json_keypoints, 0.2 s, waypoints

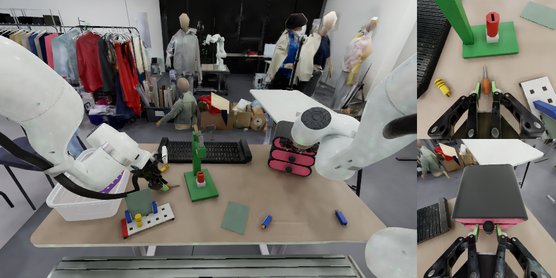R 561 -389 149, 65 -29 -71, -41 -91 0, 45. L 470 170 21, 15 -54 -83, -96 -28 0, 33. Camera -118 11 589, 86 -3 -50, -2 -100 2
{"right": {"points": [483.5, -354.4, 234.1, 574.3, -359.3, 149.4, 547.9, -418.5, 149.3]}, "left": {"points": [451.3, 234.5, 120.6, 444.2, 162.2, 21.5, 495.1, 176.9, 21.3]}}

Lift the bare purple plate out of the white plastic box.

{"right": {"points": [483.1, -356.6, 233.5, 574.9, -359.2, 148.3, 545.1, -424.7, 148.6]}, "left": {"points": [451.7, 234.8, 120.9, 420.2, 155.8, 21.7, 519.5, 184.7, 21.1]}}
